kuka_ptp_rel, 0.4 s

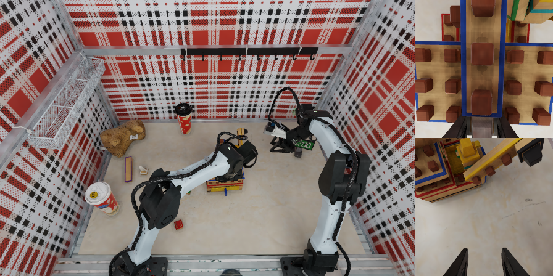R joints -3 120 108 -69 -34 -75, 440 -231 160, 15 55 -82, 96 -26 0, 39. L joints -51 120 105 -63 -18 -54, 321 -18 128, 36 3 -93, 7 -100 -1, 30. Camera -122 57 899, 64 0 -77, -1 -100 -1

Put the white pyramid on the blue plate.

R: GRIP(37.6)
L: PTP_REL {A1 -0.29, A2 -1.18, A3 1.48, A4 -0.42, A5 -0.27, A6 0.16}
L: GRIP(42.7)
